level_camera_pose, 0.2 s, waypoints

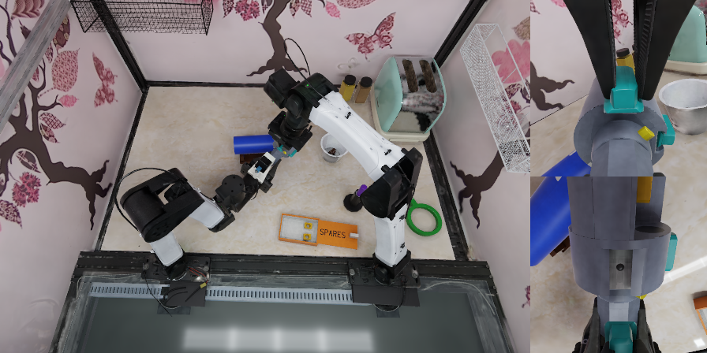R 37 659 440, -20 97 12, 77 23 -59, 11. L 10 722 432, 62 1 79, 76 25 -60, 34. Camera 875, -2 89 46, 100 2 0
R509665360480597512577523441011 L502680358562501579576525440034

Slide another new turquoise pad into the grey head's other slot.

R509668361479597513576524440000 L502680358562502579576525440000
